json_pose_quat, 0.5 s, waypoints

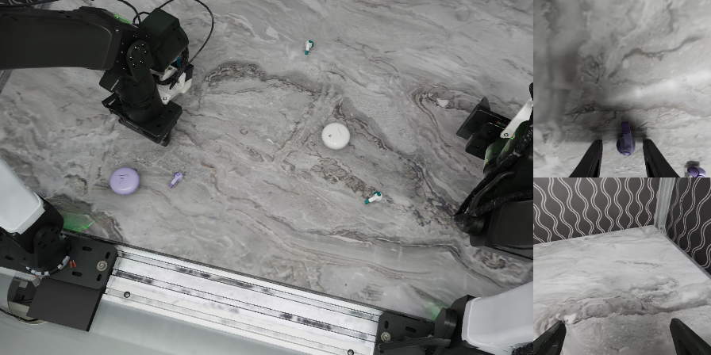R 368 -349 95, 93 -18 -31, -21 -97 -8, 90. L 241 218 16, -1 2 -100, -28 -96 -2, 36. Camera -97 -71 723, 39 10 -91, 24 -97 -1
{"right": {"position": [0.368, -0.349, 0.095], "rotation": [0.032, 0.803, -0.108, 0.586], "gripper": 0.090}, "left": {"position": [0.241, 0.218, 0.016], "rotation": [0.008, -0.990, 0.143, 0.005], "gripper": 0.036}}

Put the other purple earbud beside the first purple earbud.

{"left": {"position": [0.231, 0.207, 0.054], "rotation": [0.002, -0.990, 0.144, 0.008]}}
